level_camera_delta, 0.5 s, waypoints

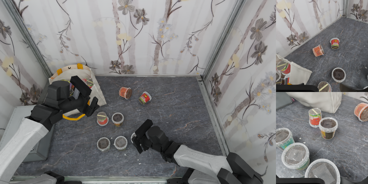R 18 829 336, -65 53 54, 65 3 76, 65. L -205 627 437, 53 48 69, 72 16 -67, 74. Camera 895, 1 78 62, 100 -2 0

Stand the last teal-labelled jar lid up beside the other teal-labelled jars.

R504516488498496497460 L500502501499499501500
